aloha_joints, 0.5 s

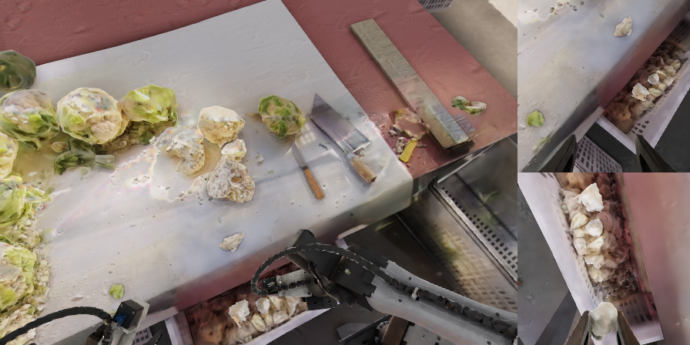R joints 30 73 38 -45 -9 -41, 176 -98 42, 7 21 -97, 95 -31 0, 25. L joints 25 66 46 -57 38 71, 231 223 128, 41 -49 -77, -77 -64 0, 57. Camera 160 26 746, 41 -19 -89, -41 -91 1
[0.440, 1.160, 0.795, -1.001, 0.670, 1.244, 0.61, 0.530, 1.277, 0.665, -0.793, -0.152, -0.717, 0.27]

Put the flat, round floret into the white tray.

[0.440, 1.160, 0.795, -1.001, 0.670, 1.244, 0.62, 0.545, 1.582, 0.514, -0.372, -0.218, -0.987, 0.21]
